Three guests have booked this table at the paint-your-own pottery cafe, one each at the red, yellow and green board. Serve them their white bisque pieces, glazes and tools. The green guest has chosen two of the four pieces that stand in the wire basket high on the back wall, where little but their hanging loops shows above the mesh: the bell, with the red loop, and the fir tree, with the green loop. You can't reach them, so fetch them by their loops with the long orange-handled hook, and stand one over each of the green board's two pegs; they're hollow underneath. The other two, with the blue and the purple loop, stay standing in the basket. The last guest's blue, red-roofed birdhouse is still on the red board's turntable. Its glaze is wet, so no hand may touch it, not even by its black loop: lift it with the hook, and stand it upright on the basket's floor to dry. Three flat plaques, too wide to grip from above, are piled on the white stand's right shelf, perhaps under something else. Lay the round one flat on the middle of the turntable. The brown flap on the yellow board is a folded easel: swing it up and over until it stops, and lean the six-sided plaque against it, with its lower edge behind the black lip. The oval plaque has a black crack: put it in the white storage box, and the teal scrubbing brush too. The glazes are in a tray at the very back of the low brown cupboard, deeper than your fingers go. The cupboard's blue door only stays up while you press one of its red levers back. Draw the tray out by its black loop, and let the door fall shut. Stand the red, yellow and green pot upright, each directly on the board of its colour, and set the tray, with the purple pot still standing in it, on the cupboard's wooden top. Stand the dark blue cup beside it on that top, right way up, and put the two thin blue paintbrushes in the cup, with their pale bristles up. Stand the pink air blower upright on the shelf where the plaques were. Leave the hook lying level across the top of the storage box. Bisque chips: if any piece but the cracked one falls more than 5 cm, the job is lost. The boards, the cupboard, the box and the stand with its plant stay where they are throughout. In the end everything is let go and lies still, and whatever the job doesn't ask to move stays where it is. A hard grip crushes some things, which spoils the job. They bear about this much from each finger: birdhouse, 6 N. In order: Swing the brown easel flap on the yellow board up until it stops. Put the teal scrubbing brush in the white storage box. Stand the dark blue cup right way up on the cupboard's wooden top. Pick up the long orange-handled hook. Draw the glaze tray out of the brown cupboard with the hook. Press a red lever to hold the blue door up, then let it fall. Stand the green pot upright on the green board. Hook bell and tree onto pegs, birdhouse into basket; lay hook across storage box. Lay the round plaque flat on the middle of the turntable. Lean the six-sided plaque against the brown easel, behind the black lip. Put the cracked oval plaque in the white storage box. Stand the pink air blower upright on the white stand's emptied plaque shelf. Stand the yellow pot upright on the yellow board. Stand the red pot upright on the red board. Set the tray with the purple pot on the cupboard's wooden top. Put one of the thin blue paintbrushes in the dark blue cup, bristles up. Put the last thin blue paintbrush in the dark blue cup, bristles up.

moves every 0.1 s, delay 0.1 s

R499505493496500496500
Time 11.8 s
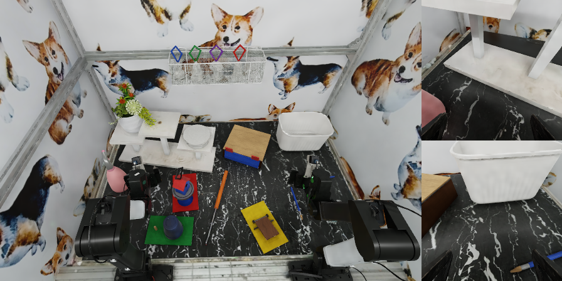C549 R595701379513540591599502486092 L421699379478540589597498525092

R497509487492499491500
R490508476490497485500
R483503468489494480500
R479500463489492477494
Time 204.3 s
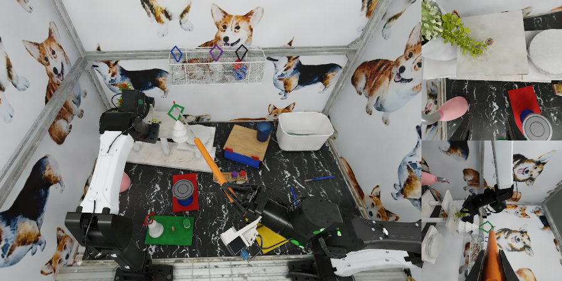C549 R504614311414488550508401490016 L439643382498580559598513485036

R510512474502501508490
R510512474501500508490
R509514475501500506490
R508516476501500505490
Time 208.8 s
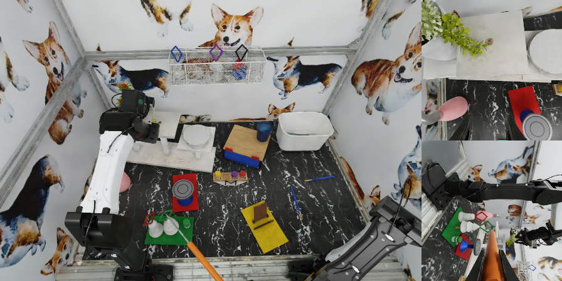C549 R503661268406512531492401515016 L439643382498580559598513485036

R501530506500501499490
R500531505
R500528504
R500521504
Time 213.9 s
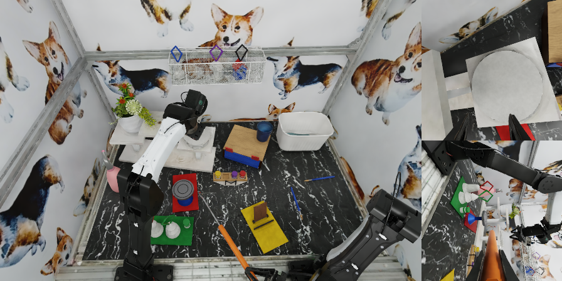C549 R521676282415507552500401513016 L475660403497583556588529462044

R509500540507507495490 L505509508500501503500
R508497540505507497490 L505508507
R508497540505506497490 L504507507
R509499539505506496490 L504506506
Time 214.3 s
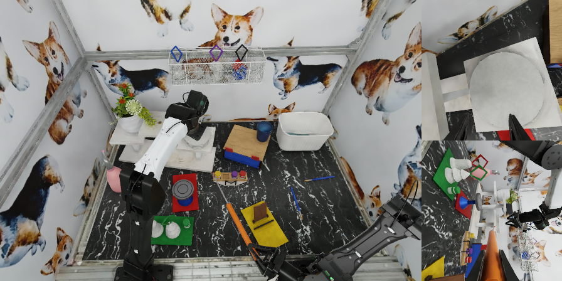C549 R525674299423505564502401510016 L475662404496583556587530462044

R508499537505505496490 L504506505
R504500522504501496490 L504506505
R505501521504501496490 L504506505
R506500524504501496490 L503505504
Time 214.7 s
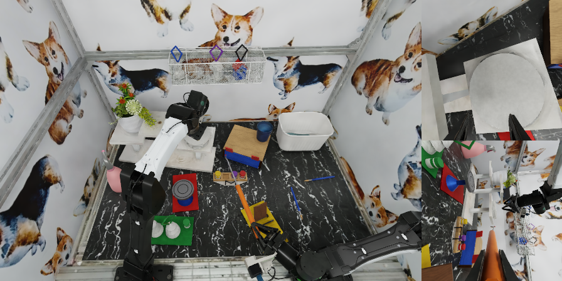C549 R528672311430503571504400508016 L476662404496583556587531461044

R510498534504505497490 L501502503
R507499524503503497490
R506497520503501498490 L500497501
R506494522503500499490
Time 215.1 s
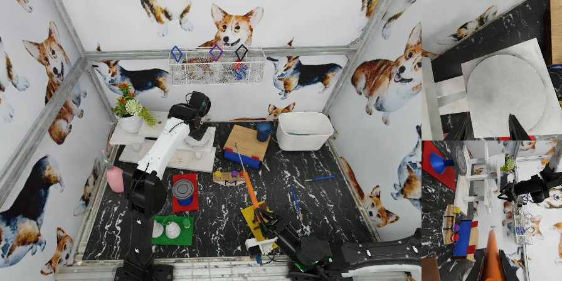C549 R533671322437501577506400506016 L476663405495583556586532461044

R512491532503504501490
R509492523503502501490
R507490520503500501490
R508487522503500501490
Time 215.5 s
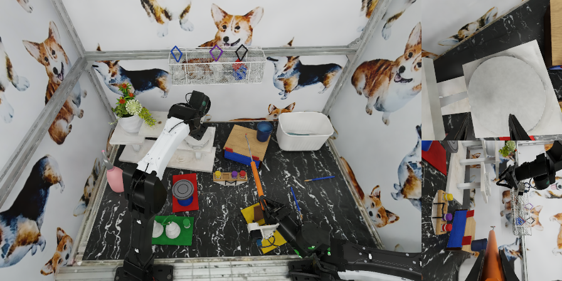C549 R538670332444500583506400504016 L476663405495582556587532461044

R514485531504504501490
R509484522504502501490
R507480520504500502490
R510474522505500504490
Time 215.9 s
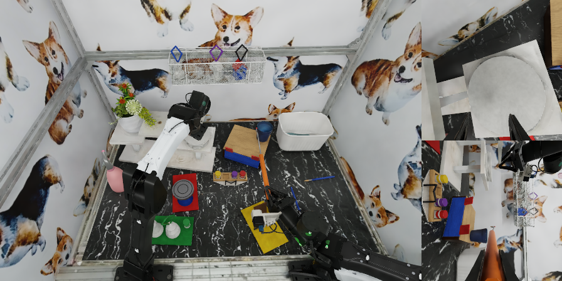C549 R545671342451502587504400504016 L476663405495582556587532461044

R517471530506503504490
R512474523506502503490
R510474520506500503490
R512472521507500503490
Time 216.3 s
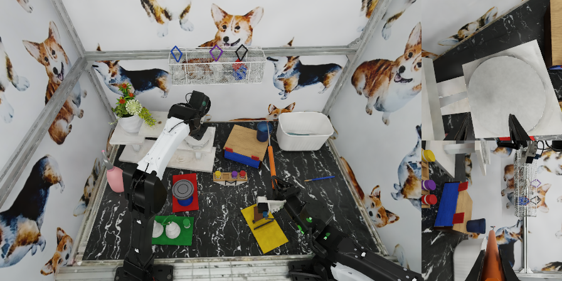C549 R552670352459502591504400504016 L476663405495582556587532461044

R520470528507502502490
R515470522508501502490
R513471521508500502490
R514473522507500501490
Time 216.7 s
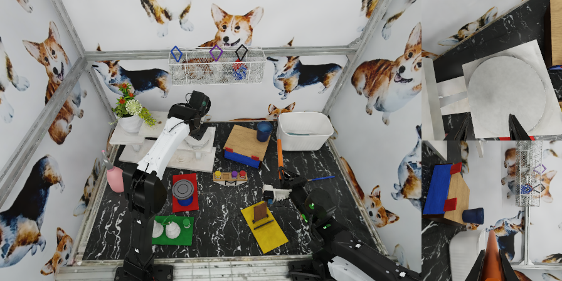C549 R560668361466502594505400504016 L476663405495582556587532461044

R521473527507502500490
R517473522507501500490
R515474521507500500490
R518476523507500500490
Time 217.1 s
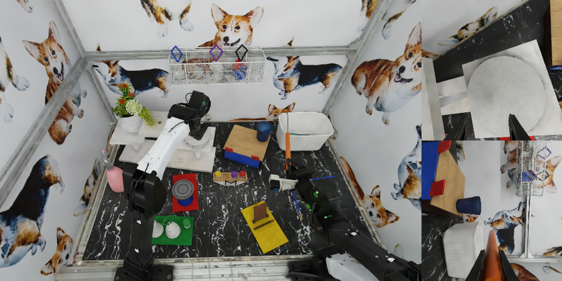C549 R569667369472502596505400504016 L476663405495582556587532461044

R523477528506502499490
R519477522506501499490
R517476521507500499490
R520478523507500498490
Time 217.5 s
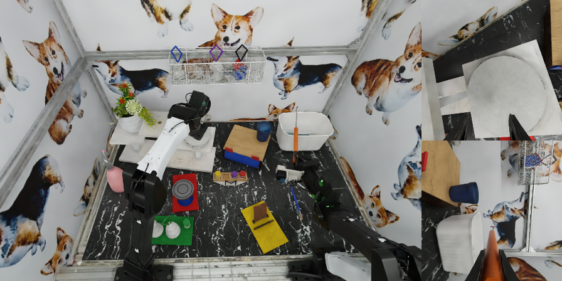C549 R578666376477503597506400504016 L476663405495582556587532461044

R525481528506502498490
R520481522506501498490
R519480522506500498490
R521481524507500498490
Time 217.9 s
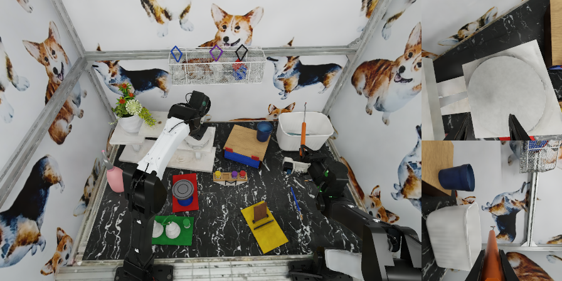C549 R587666384481503598506400504016 L476663405495582556587532461044

R528484529506502497490
R521486522505501497490
R520486522506501497490
R522487524506500497490
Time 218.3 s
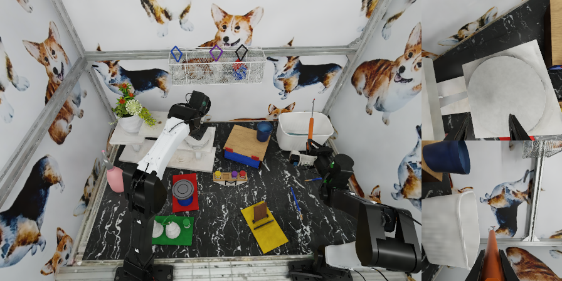C549 R596666392485502599506400503016 L476663405495582556587532461044

R528491529505501497490
R522490522505501497490
R520492521505501497490
R521496523505500497490
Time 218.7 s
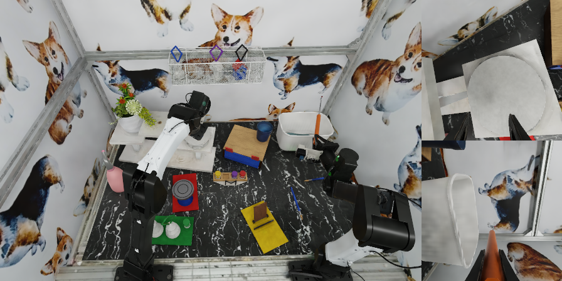C549 R605668399489502599506400503016 L476663405495582556587532461044

R524501526505501497490
R525508525504501497490
R519508521504501497490
R511502515504499497490
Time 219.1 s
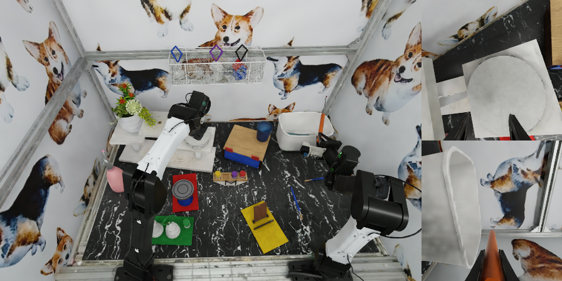C549 R613674406492502600506400503016 L476663405495583556587532461044

R506501511504499497490
R504500509505499497490
R502499509505499497490
R501502506503499498490
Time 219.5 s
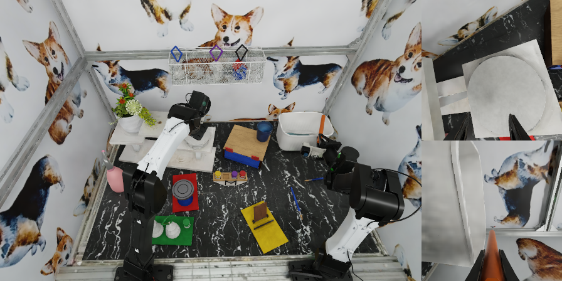C549 R616679408492502600506400503016 L476663405495583556587532461044

R500499504503499498490
R500499503503499498490
R500501503502499498490
R500502502
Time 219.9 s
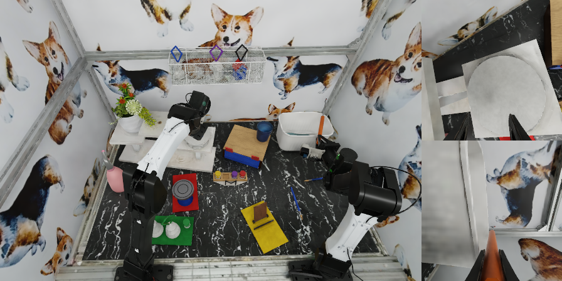C549 R616681409492501600505400502016 L476663405495583556587532461044

R500503502
R499504502
R499506502500499499490
R499504501
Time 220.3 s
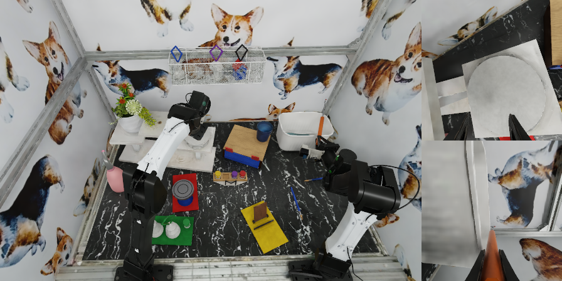C549 R616682409492501600505400502016 L476663405495583556587532461044

hold
hold
hold
R499500501500500499540
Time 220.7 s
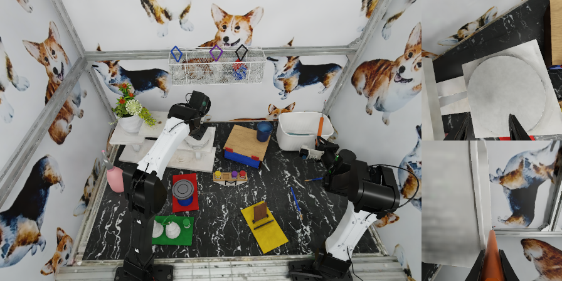C549 R616683409492502600505400502016 L476663405495583556587532461044

R500501501500500499540
R500501501500500499540
R500503501499500500517
R500504501498500501510
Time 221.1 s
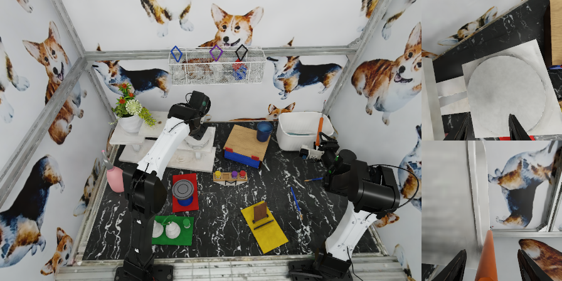C549 R616682409492500600504400501063 L476663405495583556587532461044

R500503501
R500503501
R500503501
R500502501
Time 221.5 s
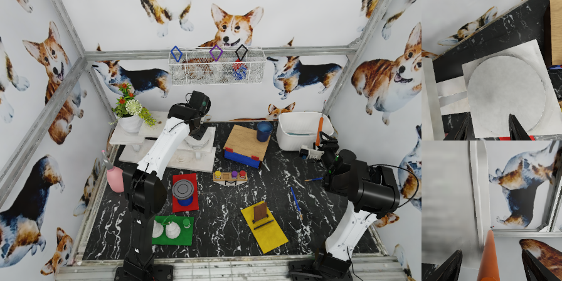C549 R616683409492501600504400501069 L476663405495583556587532461044

hold
hold
hold
hold
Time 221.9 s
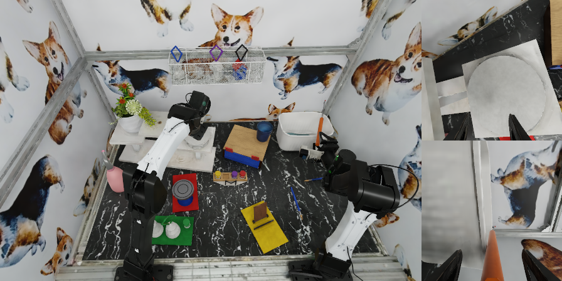C549 R616683409491502600505400503069 L476663405495583556587532461044

hold
R500496494501500499500 L499497502503496498500
R499493488502499499500 L498494504506492495500
R500493479 L497495504508487493500
R500491472 L496493502510484491500
R500485472504499498500 L495486501513482490500
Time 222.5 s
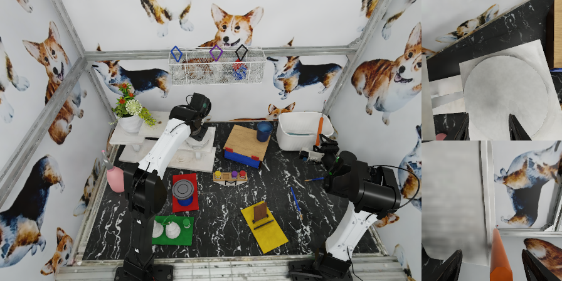C549 R617685407492504600506400505069 L476667405494583556589530466044

R499481475505499498500 L495477501516480489500
R498483479504499498500 L494472502518480489500
R498486481504499498500 L493474502518479488500
R498488484503499498500 L492478501517479489500
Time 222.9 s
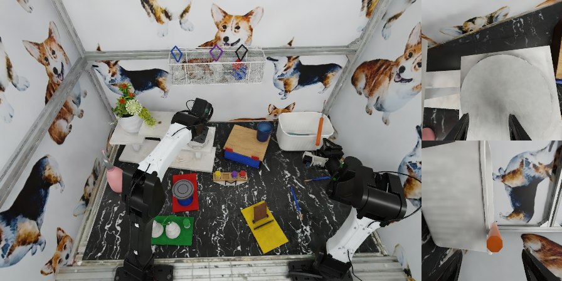C549 R618683400492504600506400504069 L476668404490579560595525482044

R498490486503499498500 L491480502517479489500
R487490489503497498500 L491480502517480489500
R475491491503494498500 L491480501518480488500
R462492491503491498500 L490478500517481489500
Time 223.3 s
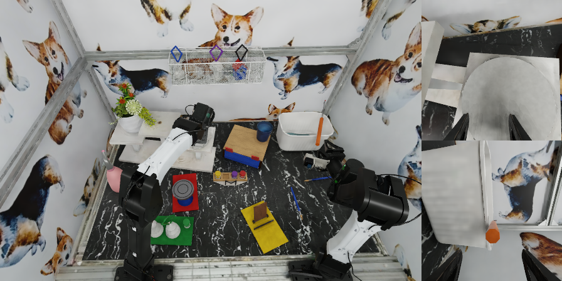C549 R617683398491504600506400504069 L475669404486574565598518501044

R452493492503488498500 L491477501517482490500
R449493491503487498500 L491478501516484491500
R450492492502487498487 L490480500515485491500
R451491493502487498487 L490481499514486492500
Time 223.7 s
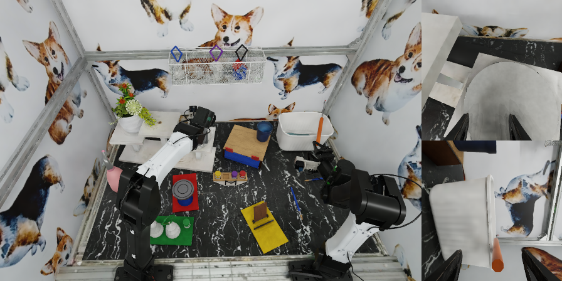C549 R604684397480505598506400506067 L474669404481569570598510516044

R451492494502487499493 L490480500514486492500
R463496494501490499500 L491480500512488493500
R463495495501490499489 L490481499512488494500
R461493496501489499489 L489482499512488494500
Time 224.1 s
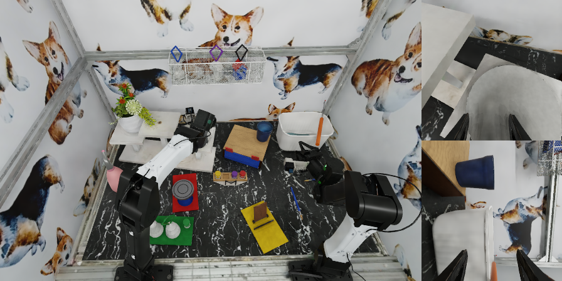C549 R590683397468503595505400505055 L473670404478566572597504526044

R453490498502487499494 L488483498513488493500
R463488499502490499500 L490482498512490494500
R463486500503490499489 L488482499511490494500
R462488500502490499489 L486482500511489495500
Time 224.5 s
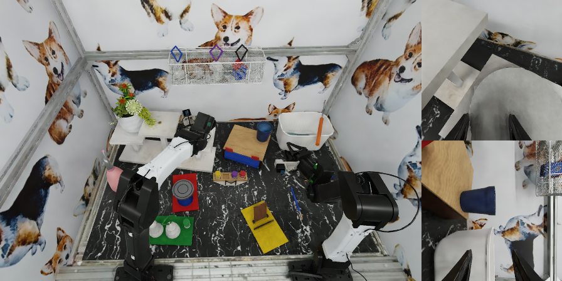C549 R577683397457504590504400507044 L472671403475563573594498533044

R454489500502488499494 L483485500511488495500
R464491500502490499500 L483485499510490496500
R465492500502490499490 L486486499509492496500
R463494500501490499490 L488485500509493497500
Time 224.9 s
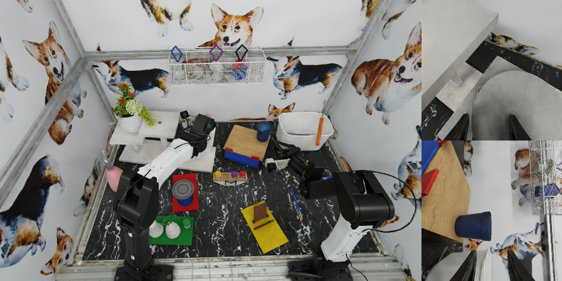C549 R565679398447503585503400505034 L470672403473561574592494539044

R455495500501488499495 L488486500508494497500
R463498500500490499500 L489487500508494498500
R464499500500490499500 L489490499506495498500
R462499501500489499500 L489494498505495499500
